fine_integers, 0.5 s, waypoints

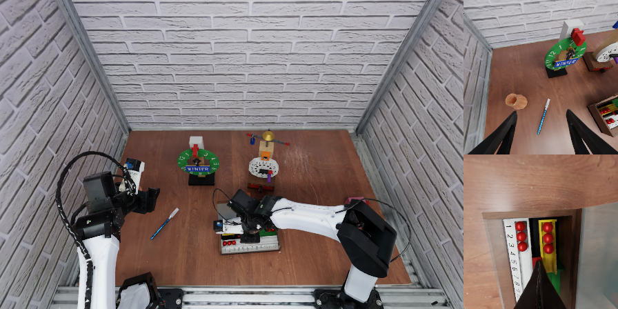R 205 20 54, 9 28 -96, 99 5 11, 0. L 272 319 239, 76 -17 -63, -21 -98 2, 72. Camera -108 50 896, 62 0 -79, 0 -100 0
20477,2033,5440,-20424,-21772,-4089,0,27236,31922,23938,27321,-2751,13006,7225

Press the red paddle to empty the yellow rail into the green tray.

20210,1281,5694,-20646,-21808,-3819,51,27224,31915,23920,27322,-2752,13001,7232
